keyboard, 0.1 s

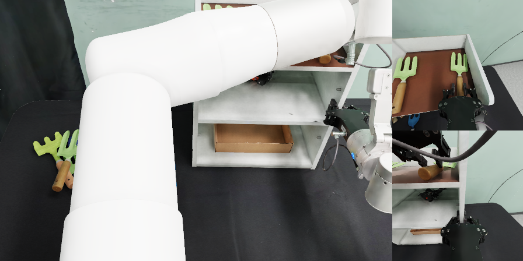R 324 502 567, 1 21 98, 100 0 -1, 11. L 259 365 604, 8 63 77, 100 -2 -9, 29. Camera 719, 2 72 69, 100 -3 0

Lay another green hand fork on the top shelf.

R> x11 L> a10 r5 s9 e1
